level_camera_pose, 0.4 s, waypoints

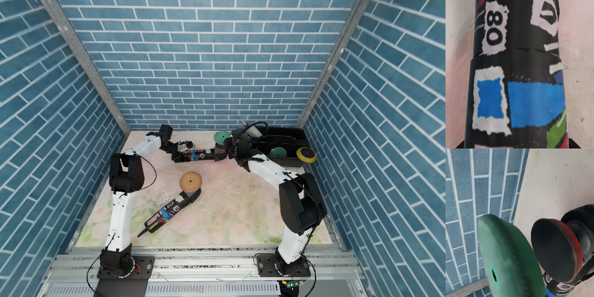R 29 617 552, -34 51 79, 21 86 -47, 17. L -194 764 580, 62 76 16, 8 14 -99, 62. Camera 798, 1 77 64, 100 -1 0
R507654388466551579521586453017 L452691395562576516508514401062

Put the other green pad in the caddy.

R514645384465551579521586454000 L452691395562576516508514401049
